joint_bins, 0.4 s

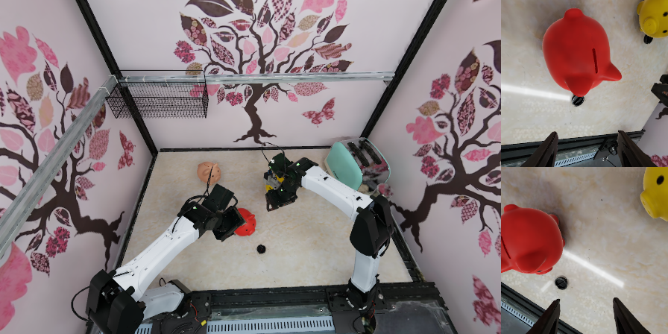R joints 35 109 99 -69 -14 10, 303 -39 141, -1 29 -96, 44 -86 -27, 54. L joints -36 71 59 -51 14 -66, 215 105 163, 23 -44 -87, 41 -76 50, 59. Camera -116 76 895, 64 -3 -77, -4 -100 1

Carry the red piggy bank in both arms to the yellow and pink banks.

114 95 69 191 105 171 139 109 99 110 136 86 131 158
